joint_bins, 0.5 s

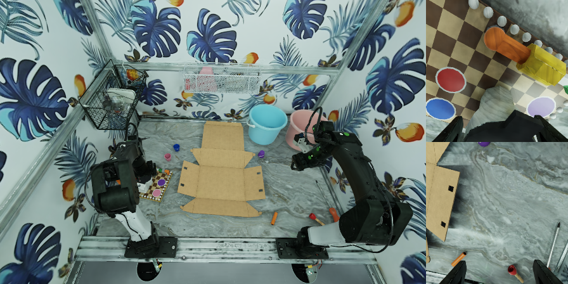R joints -5 82 79 -73 -4 -19, 288 -318 206, 23 7 -97, 25 -97 -1, 71. L joints 22 98 65 -55 1 0, 291 387 68, 2 0 -100, 30 -95 1, 73. Camera -135 84 854, 64 -2 -76, 0 -100 3

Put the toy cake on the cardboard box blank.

128 128 128 128 128 128 191 128 128 127 129 128 128 199
